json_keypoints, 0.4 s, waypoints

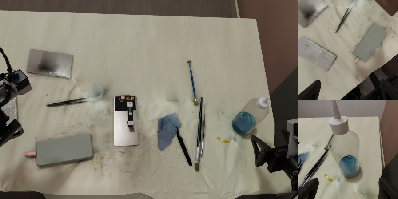R 232 -372 117, 88 27 -40, 24 -96 -11, 94. L 241 289 203, 23 -20 -95, -72 -70 -3, 94. Camera -19 -2 863, 43 -6 -90, -1 -100 6
{"right": {"points": [126.7, -404.6, 165.1, 218.2, -317.6, 123.9, 245.8, -427.4, 110.9]}, "left": {"points": [213.4, 312.5, 317.5, 200.5, 249.2, 201.5, 282.1, 328.7, 205.0]}}

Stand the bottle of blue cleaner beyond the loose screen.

{"right": {"points": [127.9, -409.7, 161.1, 217.0, -316.2, 129.9, 255.8, -423.4, 127.8]}, "left": {"points": [211.1, 283.6, 280.4, 171.7, 231.7, 164.7, 277.9, 273.2, 166.0]}}
